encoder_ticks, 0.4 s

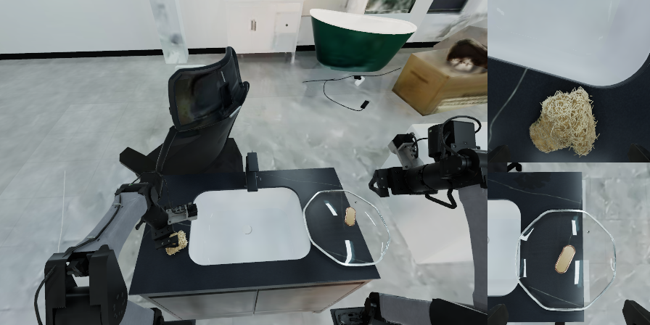R joints -13 75 100 -85 -6 -11, 272 -349 313, 50 1 -87, 1 -100 -1, 92. L joints 0 89 66 -64 12 74, 276 282 92, 4 -20 -98, -96 -28 2, 92. Camera -62 64 808, 66 -4 -75, -6 -100 0
1901,2905,3185,1085,1977,1920,92,2053,3062,2799,1321,2187,2889,92

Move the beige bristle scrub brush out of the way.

1901,2905,3185,1085,1977,1920,92,2055,3112,2691,1473,2186,2921,92
